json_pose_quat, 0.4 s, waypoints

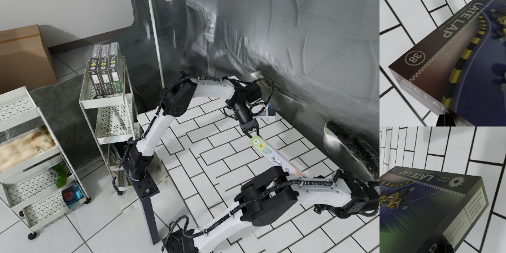R 450 -224 125, 29 73 -62, 16 -68 -72, 0. L 450 22 113, 10 -76 -64, -54 -59 61, 0. Camera -142 -441 930, 36 59 -72, 85 -52 0
{"right": {"position": [0.450, -0.224, 0.125], "rotation": [0.400, -0.901, -0.013, -0.167], "gripper": 0.000}, "left": {"position": [0.450, 0.022, 0.113], "rotation": [0.389, 0.876, -0.234, 0.161], "gripper": 0.000}}

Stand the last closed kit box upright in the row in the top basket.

{"right": {"position": [0.386, -0.141, 0.143], "rotation": [0.430, -0.880, 0.194, 0.049]}, "left": {"position": [0.375, 0.068, 0.136], "rotation": [0.464, 0.886, -0.006, 0.000]}}
